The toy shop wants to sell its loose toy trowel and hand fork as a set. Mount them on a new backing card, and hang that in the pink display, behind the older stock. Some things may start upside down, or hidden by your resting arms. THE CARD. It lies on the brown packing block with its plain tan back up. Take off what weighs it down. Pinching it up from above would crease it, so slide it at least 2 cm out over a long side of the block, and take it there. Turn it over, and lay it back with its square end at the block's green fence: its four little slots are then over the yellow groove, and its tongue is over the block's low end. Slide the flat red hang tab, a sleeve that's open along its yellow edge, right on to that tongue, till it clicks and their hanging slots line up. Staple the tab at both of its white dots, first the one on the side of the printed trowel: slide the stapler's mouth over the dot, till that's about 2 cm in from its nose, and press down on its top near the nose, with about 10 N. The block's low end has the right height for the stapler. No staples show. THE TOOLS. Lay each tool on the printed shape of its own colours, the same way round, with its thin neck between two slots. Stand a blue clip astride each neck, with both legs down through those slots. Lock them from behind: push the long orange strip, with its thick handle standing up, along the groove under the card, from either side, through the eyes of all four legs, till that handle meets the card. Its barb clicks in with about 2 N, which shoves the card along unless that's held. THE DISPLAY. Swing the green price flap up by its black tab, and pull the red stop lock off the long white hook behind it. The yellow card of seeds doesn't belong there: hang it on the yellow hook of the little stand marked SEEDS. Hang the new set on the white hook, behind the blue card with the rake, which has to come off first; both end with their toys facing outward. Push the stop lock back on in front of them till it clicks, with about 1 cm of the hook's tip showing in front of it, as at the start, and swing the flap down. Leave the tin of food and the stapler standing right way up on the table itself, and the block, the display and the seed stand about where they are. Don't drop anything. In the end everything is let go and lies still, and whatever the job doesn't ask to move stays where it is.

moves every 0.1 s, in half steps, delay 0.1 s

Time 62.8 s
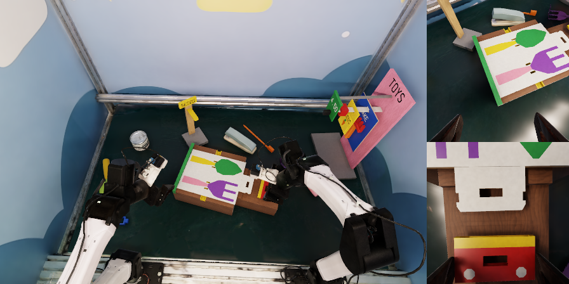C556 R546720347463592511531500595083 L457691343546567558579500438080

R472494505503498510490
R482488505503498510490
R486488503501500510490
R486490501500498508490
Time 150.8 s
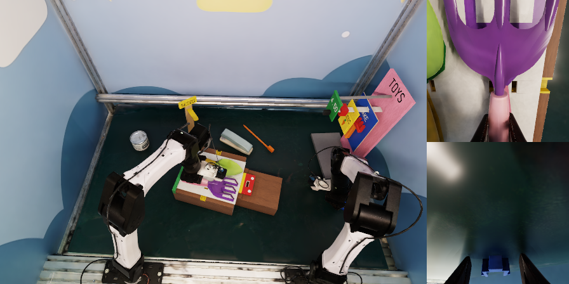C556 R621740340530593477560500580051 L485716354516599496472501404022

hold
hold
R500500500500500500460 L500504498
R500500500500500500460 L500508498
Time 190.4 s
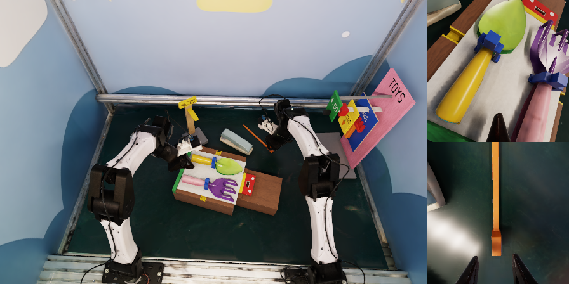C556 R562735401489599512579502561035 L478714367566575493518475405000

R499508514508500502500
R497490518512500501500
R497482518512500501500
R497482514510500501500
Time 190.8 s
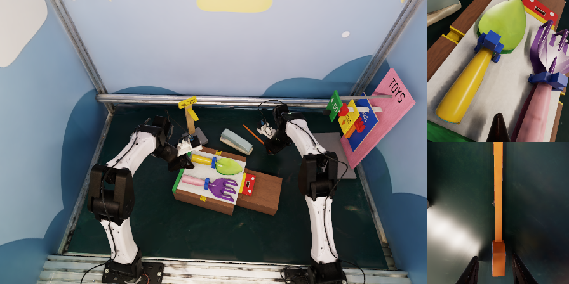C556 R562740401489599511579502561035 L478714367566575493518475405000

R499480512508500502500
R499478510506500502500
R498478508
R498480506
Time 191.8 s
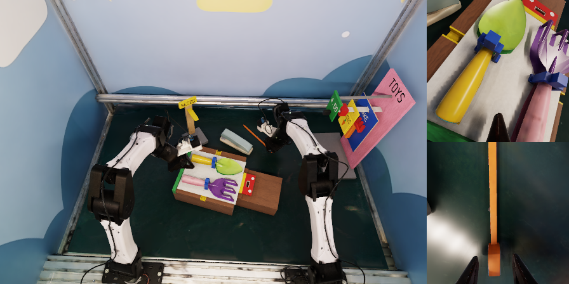C556 R562738403488598515579500561035 L478714367566575493518475405000

R500504494
R500504494
R498504496
R498504496
R498504496
R498504498
R498504498
R498504498
R498504498
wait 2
R500502498500500500464
R500504498500500500464
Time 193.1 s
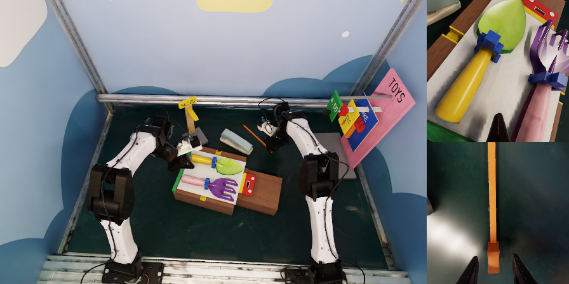C556 R562738403488598515579500561025 L478714367566575493518475405000

R500504498500500500486
R500504496500500500490
R500502498500500500490
R500502498498500500490
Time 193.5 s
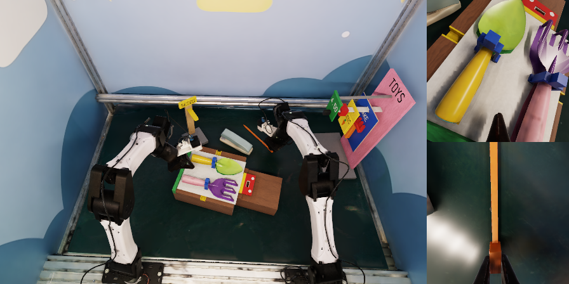C556 R562738403488598515579501561011 L478714367566575493518475405000

R500468502500500500490
R500434504
R485398473506506502490
R470384433508512502490
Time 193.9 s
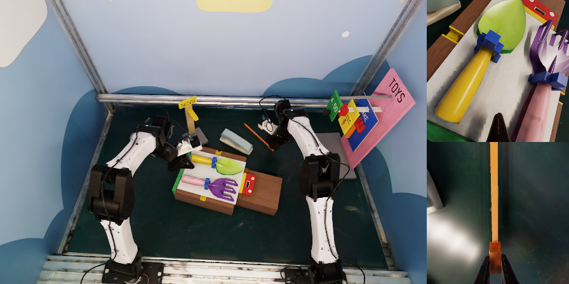C556 R562732403488598516579500561011 L478714367566575493518475405000

R461408376500522502490
R447412367504526502490
R443426369508530502490
R447440377508534500490
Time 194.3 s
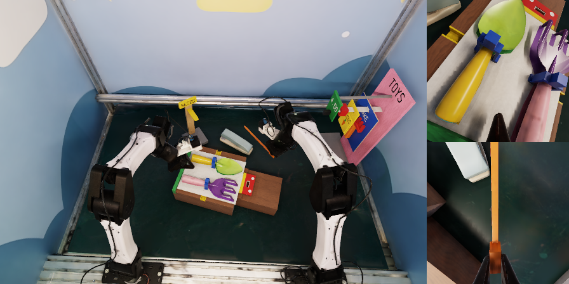C556 R556716381487598515583502556011 L478714367566575493518475405000

R459450370502538498490
R465454362496540494490
R470456355496544494490
R472460347494546492490
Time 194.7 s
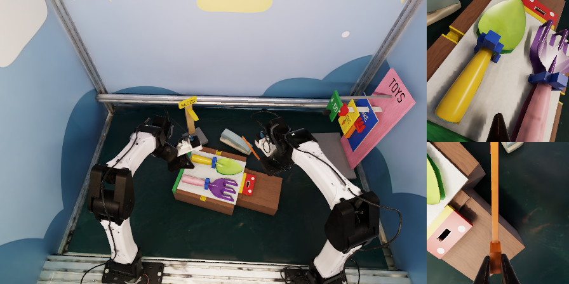C556 R547706357489598517589503546011 L478714367566575493518475405000

R478464347493550490490
R480464349495552490490
R482468353497560490490
R486472353497566490490
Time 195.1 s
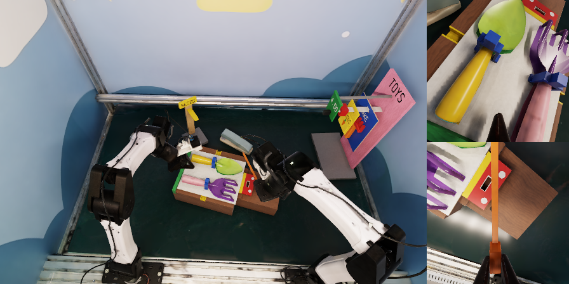C556 R540698330491598516595503532011 L478714367566575493518475405000

R469470361502574498490
R451466372504582508490
R420490388504576504490
R393510405504570498490
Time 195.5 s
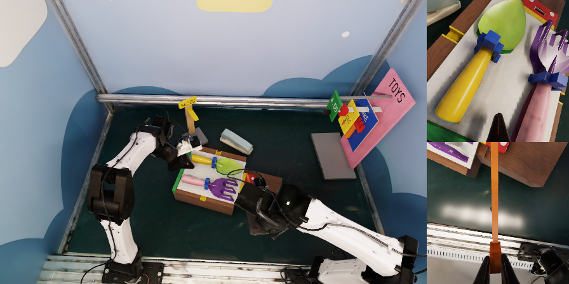C556 R531692304493598516599506510011 L478714367566575493518475405000

R363540437504560496490
R344560460506552496490
R339564478508544500490
R333560485510536503490
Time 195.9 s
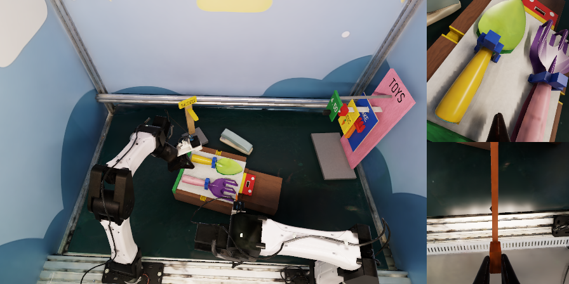C556 R510698290500599513599502488011 L478714367566575493518475405000

R347558484508530502490
R365560479506526498490
R400554501506520494490
R427548522508516492490
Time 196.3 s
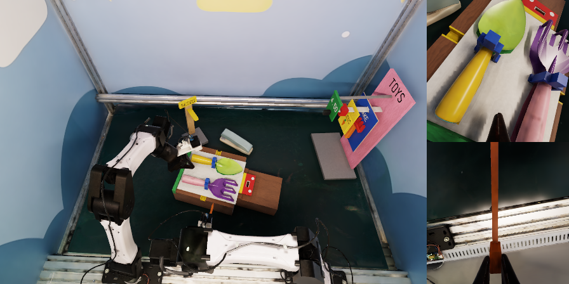C556 R485707286499599514597504476011 L478714367566575493518475405000

R456546538509510489490
R468546546509506487490
R486538543509506487490
R496530532509504489490
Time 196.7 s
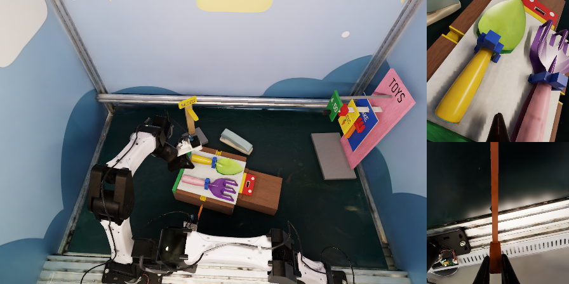C556 R475712288500599514596504472011 L478714367566575493518475405000

R505522520509500489490
R505518516509500489490
R505518516509500489490
R505518516509500489490
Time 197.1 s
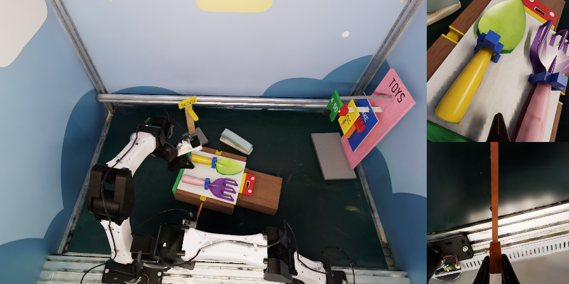C556 R475713290501599514596503471011 L478714367566575493518475405000

R505516512508500492490
R504512508506500494490
R502506506
hold
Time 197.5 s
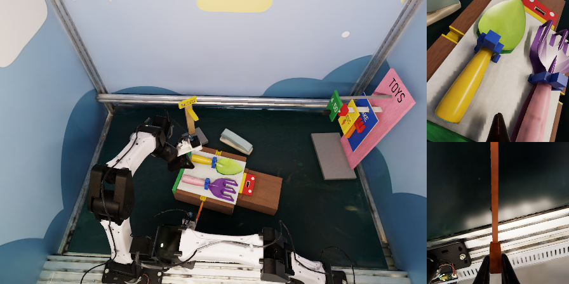C556 R475715291504598517596501471011 L478714367566575493518475405000

hold
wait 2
R492506498500500502490 L500512502
R484512499500500504490 L500522502502502500500
R488512503 L498528502
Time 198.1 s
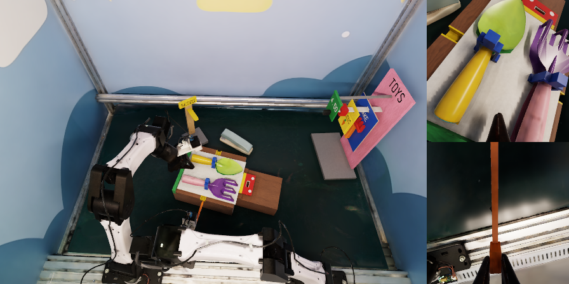C556 R476715292505598518596500471011 L478715366566575492518475405000

R492510504 L496528506502500502500
R496508508 L494528508502500504500
R501512512 L492528508500500506500
R501508518500500502490 L492526508500500506500
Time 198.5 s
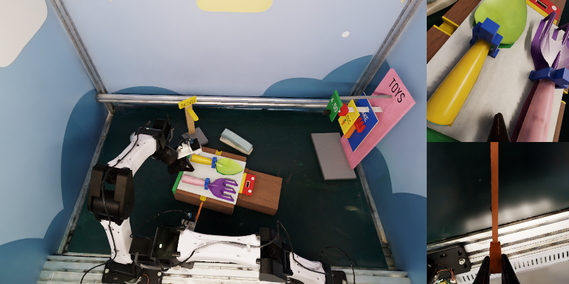C556 R475718292506598518596500471011 L478717365565575491518474405000

R499500522 L492524508
R499496518 L494524508
R497496510 L494524508
R496496504 L494522508
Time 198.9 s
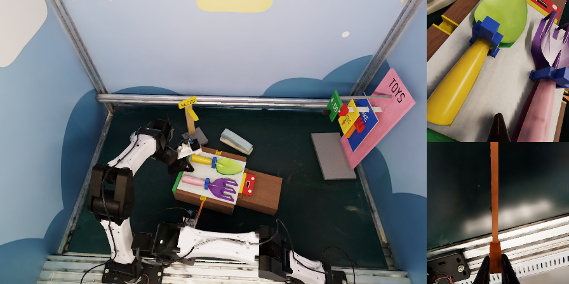C556 R476719294506598518596499471011 L478718365565575492518474405000

R498496502 L494522508
R498496502 L496518506
R498496502 L496518504
R498494502 L498516504
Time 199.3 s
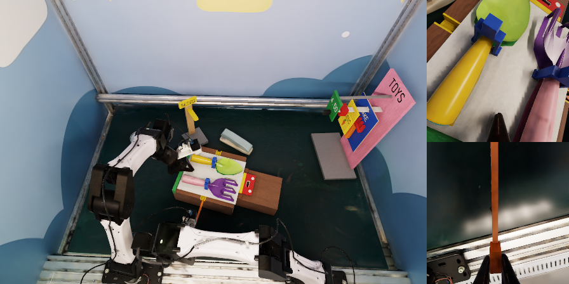C556 R476719295506598518596499471011 L477718366565576492518474405000

R498492500 L496516504
R498490498 L496516504
R498490498 L496516504
R498490498 L498516504
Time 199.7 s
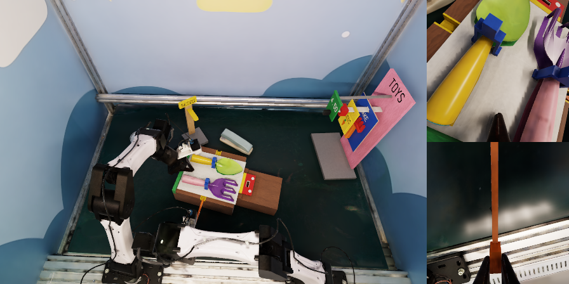C556 R476720295506598519596500471011 L477718366565576492518474405000

R500492496 L498516504
R500494496 L498516504
R502496496 L496516504
L496516504
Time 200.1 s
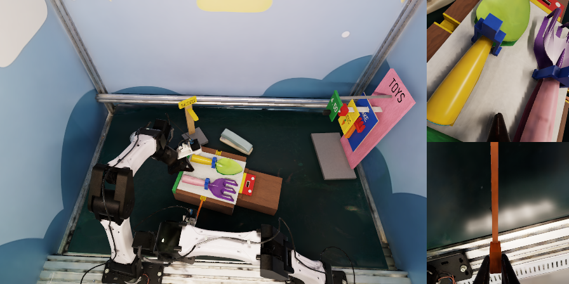C556 R475719295504598518596501471011 L477718366565576492518474405000

L496516504
L498516504
R502498504 L498516504
R505498510502500498490 L498516504
R507496514 L496516504
R507496520504500498490 L496516504
R509496522506500498490 L496516504
R509496522506500498490 L498516504
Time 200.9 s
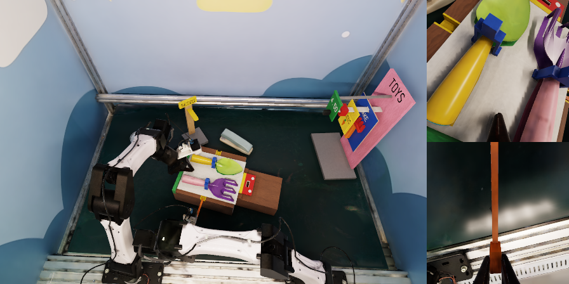C556 R475718296504598518596501471011 L477718366565576492518474405000

R509496524508498496490 L498516504
R509498526508498496490 L498516504
R509498528508500496490 L496516504
R509498528508500498490 L496516504
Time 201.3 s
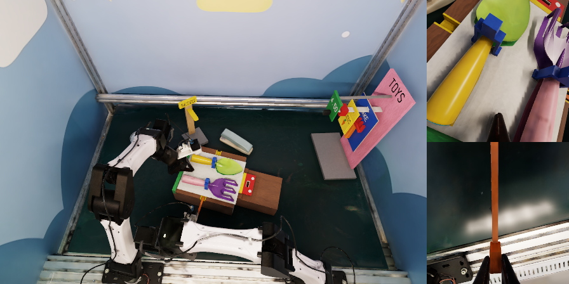C556 R476718298504598518596501471011 L477718366565576492518474405000

R510498530508500498490 L496516504
R509498528508498498490 L498516504
R505498528508498498490 L498516504
R506498530508498500490 L498516504
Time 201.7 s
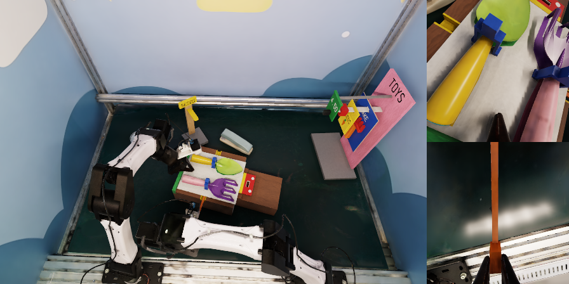C556 R477718300505598519596500471011 L477718366565576492518474405000

R505498528508500500490 L496516504
R506498530508500500490 L496516504
R504498530506500500490 L496516504
R504498530506498500490 L498516504
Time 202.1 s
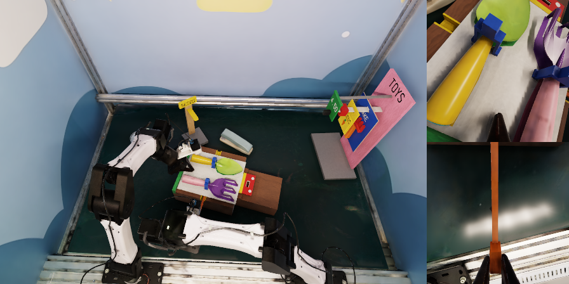C556 R478718302506598519596500471011 L477718366565576492518474405000

R506498530506498500490 L498516504
R506498530506498500490 L498516504
R503498526506500500490 L496516504
R503498526508500500490 L496516504
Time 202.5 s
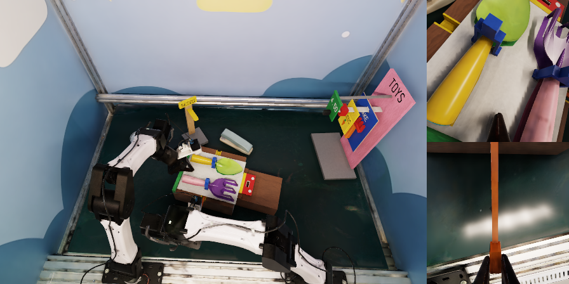C556 R479718305506598519596500471011 L477718366565576492518474405000

R503498528508500500490 L496516504
R505498528506500500490 L498516504
R506498530506500500490 L496516504
R506498530506500500490 L496516504
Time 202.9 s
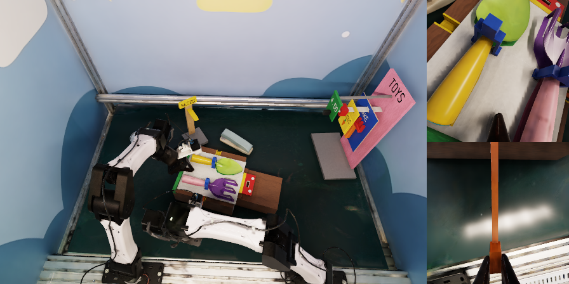C556 R480718307505598519596500471011 L477718366565576492518474405000

R505498528506500500490 L496516504
R505498528506500500490 L498516504
R505498528506500500490 L498516504
R505498528506498500490 L498516504
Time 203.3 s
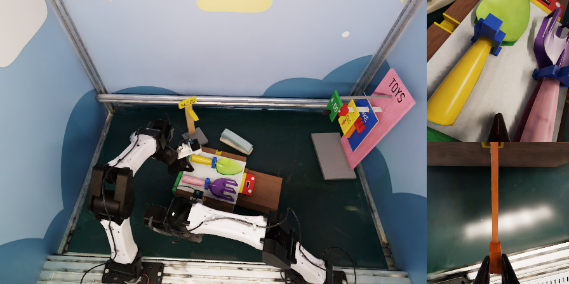C556 R480718310505598519596500471011 L477718366565576492518474405000

R505498528506498500490 L496516504
R505498528506498500490 L496516504
R505498526506500500490 L496516504
R505498526506500500490 L498516504
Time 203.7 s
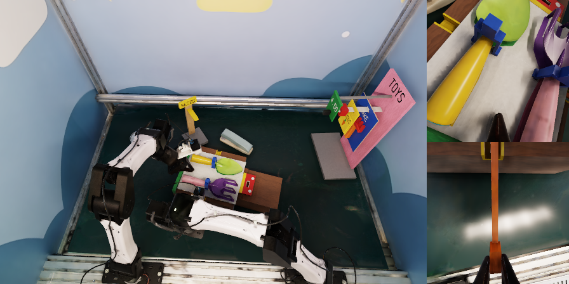C556 R481718313505598519596500471011 L477718366565576492518474405000

R505498528506500500490 L498516504
R505498528506500500490 L498516504
R505498528506500500490 L496516504
R505498528506500500490 L496516504
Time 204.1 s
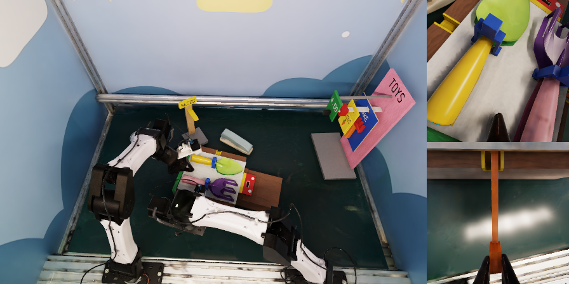C556 R482718315505598519596501471011 L477718366565576492518474405000

R505498526506500500490 L496516504
R505498528506500500490 L496516504
R505498528506500500490 L498516504
R505498528506500498490 L498516504
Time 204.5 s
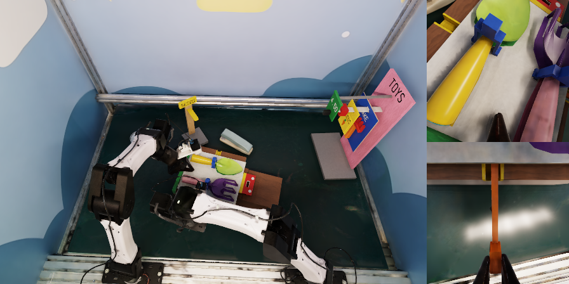C556 R483718317505598519596501471011 L477718366565576492518474405000

R505498528506500500490 L498516504
R505498528506500500490 L496516504
R505500528506500500490 L496516504
R501494526 L496516504
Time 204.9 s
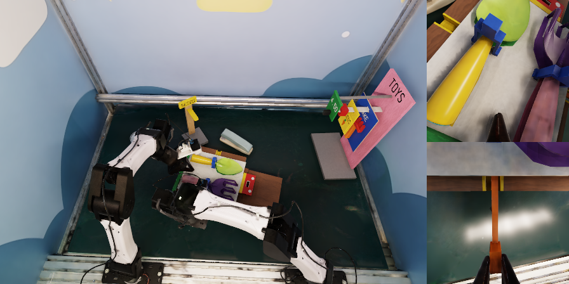C556 R483718320505598519596501471011 L477718366565576492518474405000

R495492524504500504490 L496516504
R491488524504500506490 L498516504
R489486523504500506490 L498516504
R489492523504500506490 L498516504
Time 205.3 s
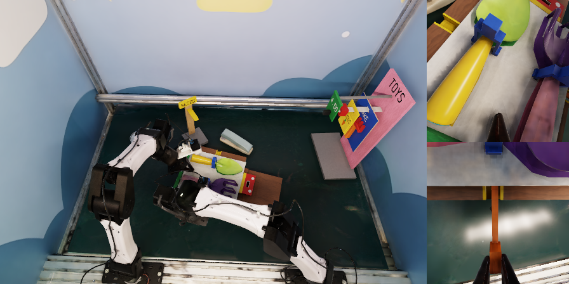C556 R484718322505598519596501471011 L477718366565576492518474405000

R491498520504500502490 L496516504
R491504522 L496516504
R491510524504500500490 L496516504
R493514526 L496516504
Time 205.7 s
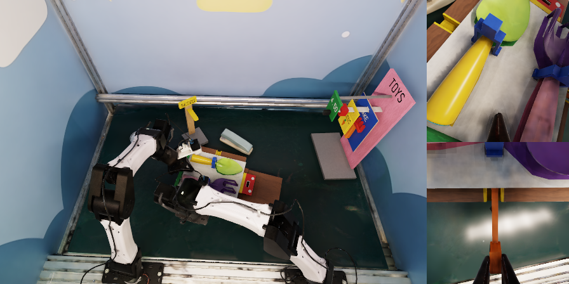C556 R484718322504598518596501471011 L477718366565576492518474405000

R493520526504500498490 L496516504
R491520524 L498516504
R493520526 L498516504
R494520530 L498516504
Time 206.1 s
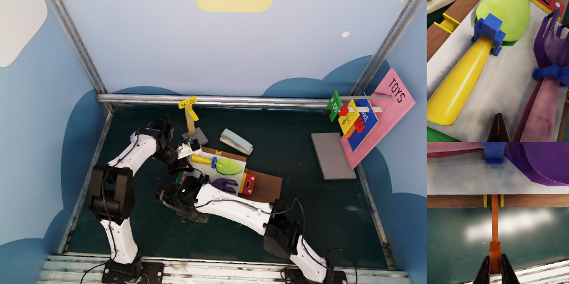C556 R484718324504598518596501471011 L477718366565576492518474405000

R494520532 L496516504
R494520534 L496516504
R494520536 L496516504
R494520534 L498516504
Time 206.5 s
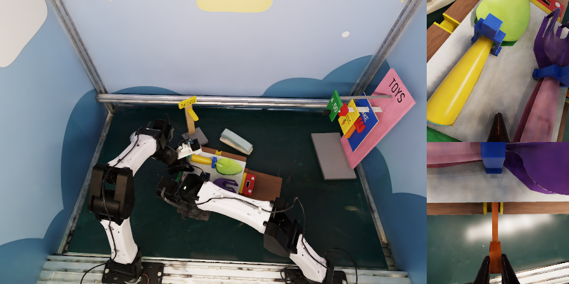C556 R485718326504598517596501471011 L478718366565576492518474405000

R494520534 L498516504
R496520534 L496516504
R494520534 L496516504
R496520536 L496516504
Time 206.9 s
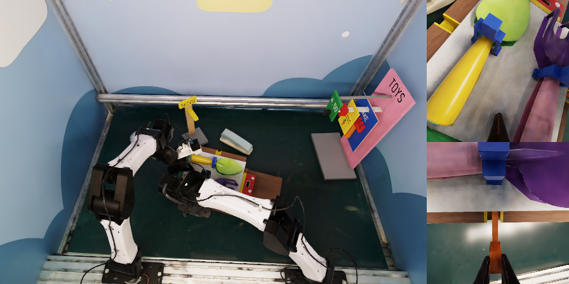C556 R486718328504598517596501472011 L478718366565576492518474405000

R496520540 L496516504
R496520542 L496516502
R498518544 L496516500
R501516548 L494516498496500504500
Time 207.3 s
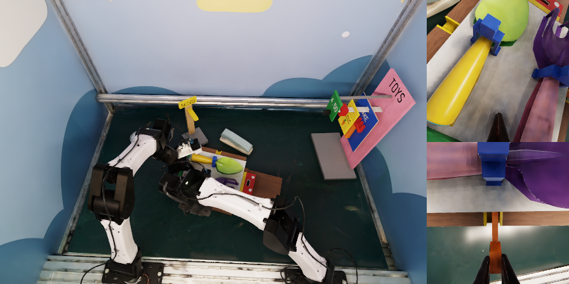C556 R486718329504598517596501472011 L478718367565576493518476405000

R501514550 L494516498496500504500
R501514548 L494516496494500506500
R503514550506502498490 L494518494494500506500
R505514556508502498490 L494518494492500506500
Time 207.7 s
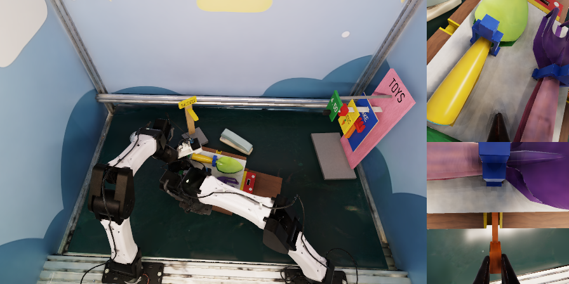C556 R487717329504599516596501472011 L478718367566575494518477404000

R507512560508502498490 L492518492492500506500
R507512558508502498490 L492518492492500506500
R509512560510502497490 L492518492492500506500
R509512560510504497490 L491520490492500506500
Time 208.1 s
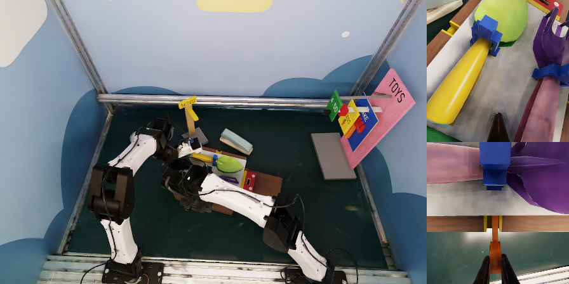C556 R487717331504599515596501473011 L478718368566575494518477404000

R511510563512504497490 L491520488490500507500
R509510560512506497490 L491520488490500507500
R507510554512506497490 L491520488490500507500
R507510550512506497490 L491520488490500507500
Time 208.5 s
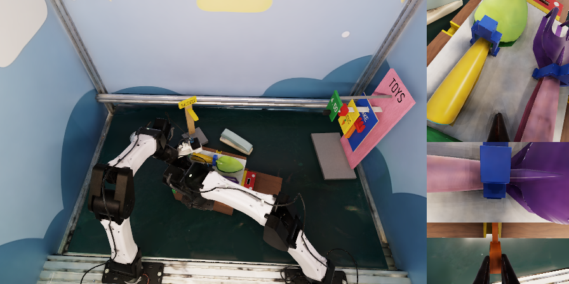C556 R488717332503599515597501474011 L478718368566575495518477404000

R507510550512506497490 L491520488490500507500
R507510550512506497490 L493520488490500507500
R507510550512506497490 L493520488490500507500
R504508544512506497490 L491520488490500507500
R506510538512504495490 L491520488490498507500
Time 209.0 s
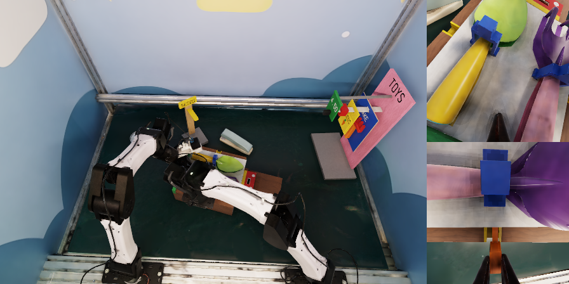C556 R488717334503599515596501473011 L478718368566575495518478404000

R503510528510504495490 L491520488490500507500
R503506518508502496490 L491520488490500507500
R498500504 L491516486490500507500
R496498492 L491516486490500507500
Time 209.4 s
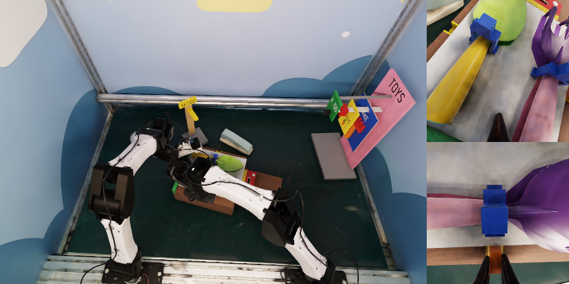C556 R489718340504598519596501471011 L478718368566575495518478404000

R496498492 L491516486490500507500
R496498492 L491516486490500507500
R496498494 L491516486490500507500
R498498496 L491516486490500507500
R498498496 L493516486490500507500
R498498496 L493516486490500507500
R498496496 L491516486490500507500
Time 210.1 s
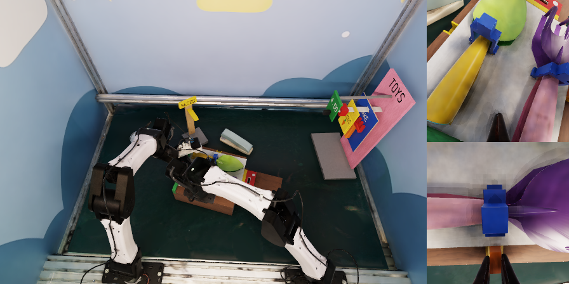C556 R489718340505598519596501471011 L478718368566575495518478404000

R498496496 L491516486490498507500
R498496496 L491516486490500507500
R498496498 L491516486490500507500
R498496496 L491516486490500507500
R498498498 L491516486490500507500
R498498498 L491516486490498507500
L491516486490498507500
R500498498500500500525 L498478494498500500500
R500498498500500500525 L504438502508500496500
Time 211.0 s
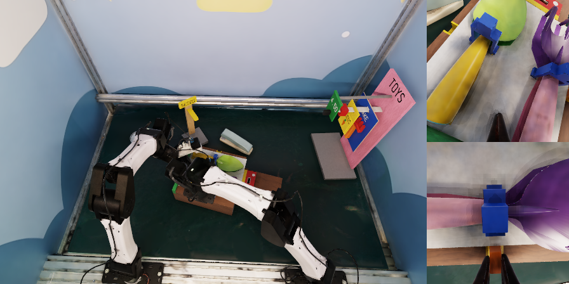C556 R489718340505598520596501471013 L478718368566575495518478404000

R500500496498498500519 L496408502508500496500
R501510488492498500500 L488378507512500493500
R501484486490500503500 L459372490502472504500
R503458488490500503500 L424384464489440517500
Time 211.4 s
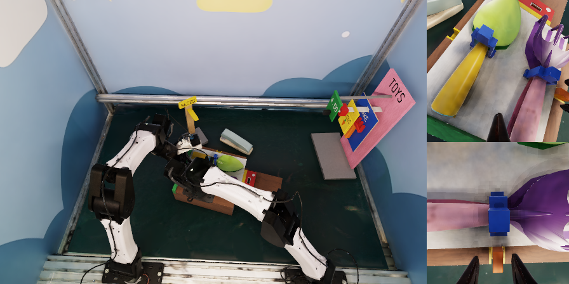C556 R489717341506597524596501471034 L477712369565576494518477404000

R527414513510474503500 L401400445487410527500
R552390537530448502500 L393412442494394530500
R597398559552422491500 L395426437496390530500
R613386590572404492500 L393436440498388530500
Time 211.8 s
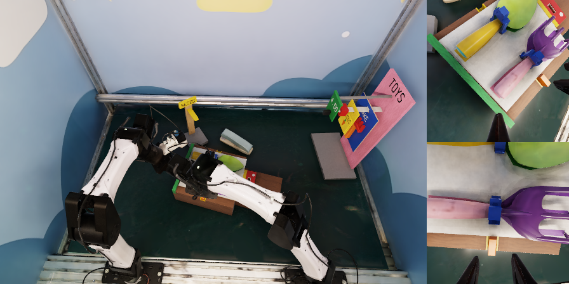C556 R494706342502595531599503484034 L463700359550586511556478420000

R629392599581406480531 L396442435498392530500
R629400601586412467531 L400444425498398530500
R625412592585424449516 L419438440505416524500
R627418585585434437500 L438434455511432517500
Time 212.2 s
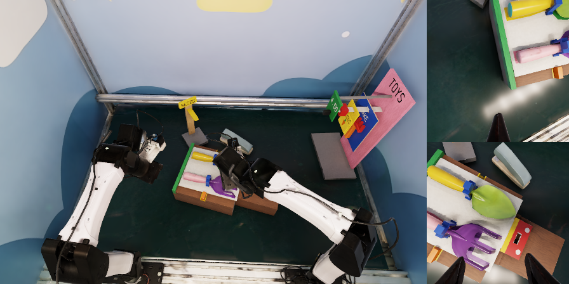C556 R520692352493580559597490524064 L448693349523593528590490457000

R628412581582446428500 L454448470511448511500
R630406577580456420500 L465456480511456509500
R628398573576470414500 L478460491514470503500
R628394569573482408500 L490458497516482499500
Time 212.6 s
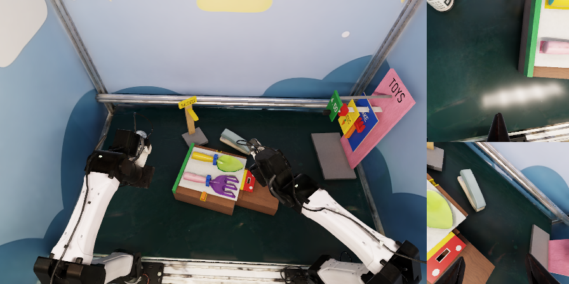C556 R545684361501557582578448535064 L441691343507595529598499480000

R628394563567494404500 L496456500518490497500
R629392557563504401500 L500458502518494495500
R625400554553512403500 L502458504518494495500
R623408552547520405500 L502456506520496495500
